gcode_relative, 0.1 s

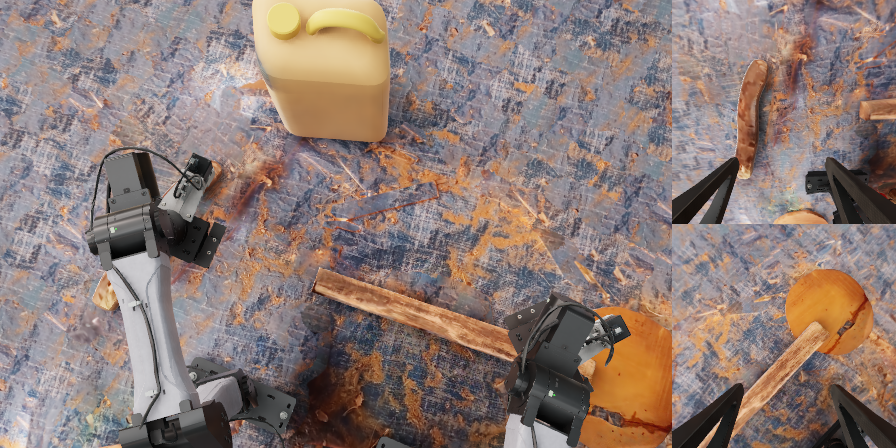R 282 -247 193, 28 -36 -89, -68 -73 7, 92. L 237 342 185, 18 0 -98, -4 -100 -1, 92. Camera 212 78 1137, 12 5 -99, 38 -92 0

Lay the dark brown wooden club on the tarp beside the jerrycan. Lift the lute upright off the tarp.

T1 G91 G1 X-2.8 Y-2.8 Z-16.4 A-0.8 B-0.5 C-5.4 S92.0
T2 G91 G1 X-4.7 Y13.5 Z-14.9 A-0.1 B1.5 C-0.7 S92.0
